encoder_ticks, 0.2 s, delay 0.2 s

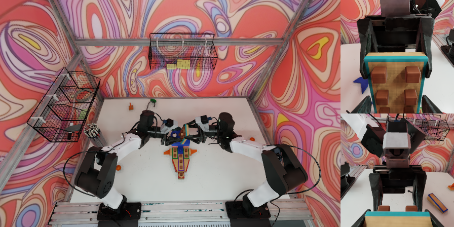R joints 22 93 47 41 -67 -8, 299 -15 239, 1 100 -3, 100 0 5, 63. L joints -23 92 54 9 64 31, 301 15 206, 1 -98 -22, -100 0 -6, 61. Camera -116 69 891, 63 -1 -78, -1 -100 0
2298,3106,2584,2510,1282,1955,63,1787,3096,2659,2147,2771,2398,61

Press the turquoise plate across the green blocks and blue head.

2298,3106,2584,2510,1282,1955,22,1785,3097,2672,2130,2775,2402,61
